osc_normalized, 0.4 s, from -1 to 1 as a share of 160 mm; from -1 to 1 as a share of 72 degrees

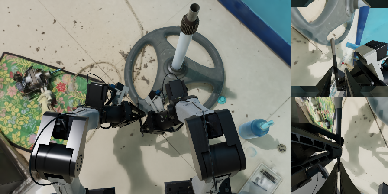R 219 -30 170, -15 71 -69, -6 -70 -71, 6. L 269 -19 162, -2 -82 -57, 13 -57 81, 32. Camera 107 -25 1145, 23 -2 -97, -9 -100 0

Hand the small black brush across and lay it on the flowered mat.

[0.000, -0.001, -0.002, 0.000, 0.000, 0.000, 1.00, 0.010, -0.001, 0.015, -0.004, -0.006, 0.000, 0.66]
